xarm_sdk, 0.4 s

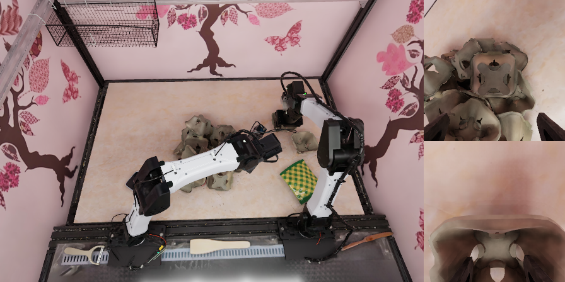R 434 -295 52, 26 1 -96, 0 -100 -1, 52. L 249 -62 173, 58 2 -81, -52 -76 -39, 92. Camera -126 47 917, 49 -2 -87, -4 -100 0
right.set_servo_cartesian([434.2, -295.4, 51.8, -179.2, -15.3, -0.4])
right.set_gripper_position(474)
left.set_servo_cartesian([248.7, -62.1, 172.8, -154.1, -25.6, -45.9])
left.set_gripper_position(846)

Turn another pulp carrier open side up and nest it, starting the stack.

right.set_servo_cartesian([430.0, -297.0, 39.8, -180.2, -14.0, -0.6])
right.set_gripper_position(599)
left.set_servo_cartesian([248.8, -62.2, 172.8, -154.1, -25.6, -45.9])
left.set_gripper_position(850)
